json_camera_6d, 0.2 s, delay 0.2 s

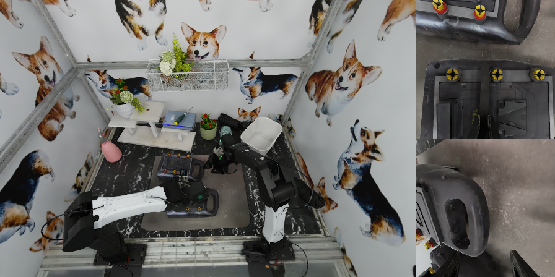R 3 156 926, -65 46 61, 76 48 44, 52. L -104 252 793, -5 19 98, 100 1 4, 8. Camera 880, -1 -65 -76
{"right": {"position": [0.003, 0.156, 0.926], "rotation": [0.086, -0.749, 0.657, 0.759, 0.476, 0.444], "gripper": 0.052}, "left": {"position": [-0.104, 0.252, 0.793], "rotation": [0.004, -0.983, 0.186, 0.999, 0.013, 0.044], "gripper": 0.008}}

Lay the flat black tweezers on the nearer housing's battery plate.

{"right": {"position": [0.003, 0.156, 0.926], "rotation": [0.088, -0.749, 0.657, 0.759, 0.477, 0.442], "gripper": 0.052}, "left": {"position": [-0.108, 0.263, 0.803], "rotation": [0.032, -0.976, 0.216, 0.995, 0.053, 0.089], "gripper": 0.000}}
